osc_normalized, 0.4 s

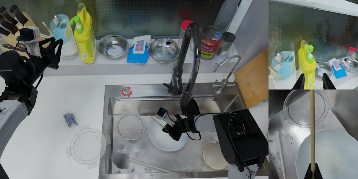R 372 -144 -63, 19 53 -83, 85 -50 -13, 4. L 529 268 348, 92 -39 3, -39 -92 8, 32. Camera -1 0 858, 54 0 -84, 0 -100 0

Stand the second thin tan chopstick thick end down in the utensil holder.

[-0.057, 0.475, 0.351, 0.524, -0.117, 0.150, 1.00, -0.462, -0.215, -0.439, -0.040, 0.042, -0.406, 0.26]
